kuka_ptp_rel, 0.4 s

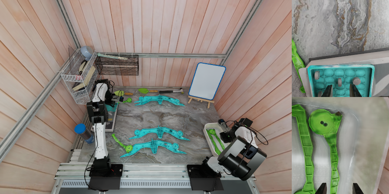R joints -46 76 45 -42 -4 -58, 193 -488 80, 25 -16 -96, 20 -96 21, 30. L joints 7 143 136 -86 9 104, 468 335 76, -4 -17 -98, -99 11 2, 22. Camera -128 67 886, 65 -1 -76, 0 -100 1

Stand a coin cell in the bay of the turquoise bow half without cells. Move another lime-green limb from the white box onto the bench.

R: PTP_REL {A1 -0.07, A2 2.81, A3 -3.79, A4 6.69, A5 -0.02, A6 -0.07}
R: GRIP(29.7)
L: PTP_REL {A1 -0.03, A2 -0.02, A3 -0.66, A4 0.68, A5 0.00, A6 -0.03}
L: GRIP(21.4)
